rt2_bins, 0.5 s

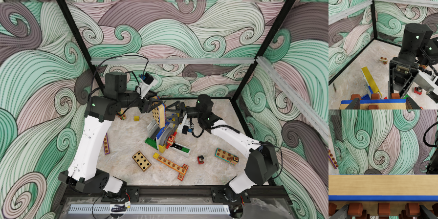R 290 47 361, -9 100 0, 0 0 100, 77. L 292 88 471, 44 -81 -37, -88 -47 -1, 52. Camera -116 52 876, 65 1 -76, 0 -100 -1

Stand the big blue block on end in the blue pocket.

0 128 128 128 128 128 128 159 128 128 120 127 127 128 114
